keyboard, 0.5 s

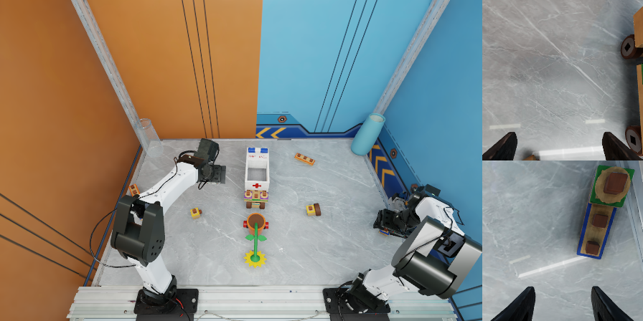R 514 802 352, -6 98 18, 93 12 -36, 56. L -127 735 548, 4 86 51, 100 -1 -7, 84. Camera 871, -1 76 65, 100 1 0

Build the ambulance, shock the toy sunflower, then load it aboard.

R> d6 f21 w2 e3 l1 x1 L> x1
